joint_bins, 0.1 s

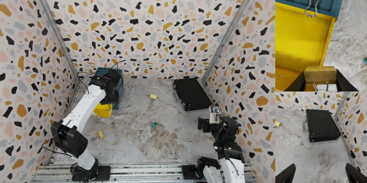R joints -13 27 32 -32 -4 -12, 233 -347 210, 88 -14 -46, -7 -98 16, 89. L joints -23 93 98 -79 -12 -27, 326 210 238, 34 7 -94, 11 -99 -3, 49. Camera -147 76 874, 66 -3 -75, -1 -100 3

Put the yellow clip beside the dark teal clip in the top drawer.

128 128 128 128 128 128 255 140 129 130 128 135 146 16
